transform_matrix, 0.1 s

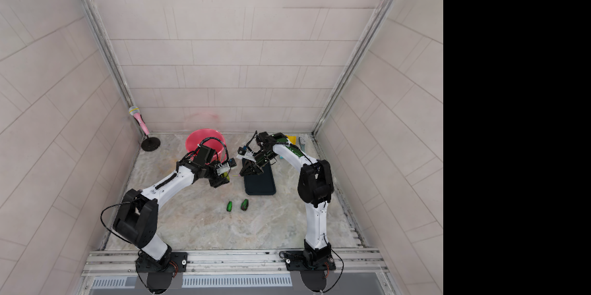R 339 -43 148, -29 75 -60, -92 -6 38, 9. L 324 42 150, 28 -62 -73, 95 27 13, 60. Camera -127 66 892, 65 -1 -76, -1 -100 0
right matrix: -0.247 -0.923 -0.294 0.339 -0.663 -0.060 0.746 -0.043 -0.706 0.379 -0.598 0.148; gripper: 0.009
left matrix: -0.117 0.954 0.276 0.324 0.734 0.270 -0.623 0.042 -0.668 0.130 -0.732 0.150; gripper: 0.060

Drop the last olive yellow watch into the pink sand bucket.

right matrix: -0.247 -0.924 -0.293 0.339 -0.662 -0.060 0.747 -0.042 -0.708 0.378 -0.597 0.149; gripper: 0.000
left matrix: -0.120 0.956 0.267 0.323 0.738 0.266 -0.620 0.041 -0.664 0.123 -0.738 0.147; gripper: 0.049
